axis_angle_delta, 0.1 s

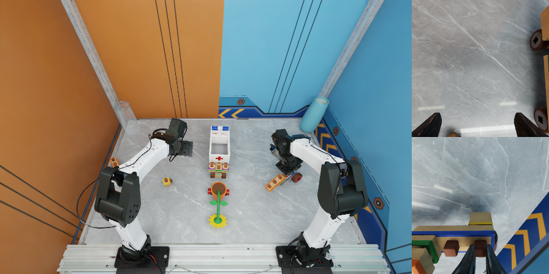R 331 -333 83, 8 -43 -90, 49 -77 42, 13. L 413 184 136, 51 -4 -86, -7 -100 1, 84. Camera -135 58 871, 65 1 -76, 0 -100 -1

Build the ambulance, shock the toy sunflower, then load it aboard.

right position: 0.5 -0.2 -0.8; rotation: -0.31 -0.67 -0.68 1.9; gripper: 0.0
left position: 0.0 0.0 0.0; gripper: 8.4
